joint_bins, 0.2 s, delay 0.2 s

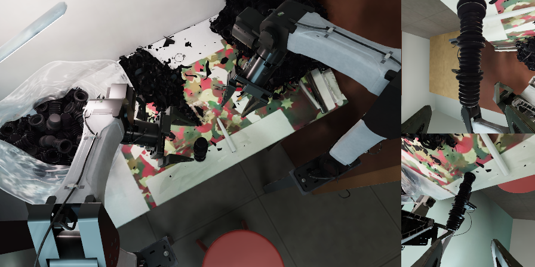R joints 19 99 84 -80 -45 57, 241 -99 180, -28 65 -71, -69 -65 -32, 58. L joints -26 105 78 -72 66 -82, 216 37 171, -45 -80 -40, 88 -48 -3, 89. Camera 51 91 798, 26 -13 -96, -45 -89 0

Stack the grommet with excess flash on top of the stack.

128 128 128 128 128 128 162 131 125 129 128 125 133 249
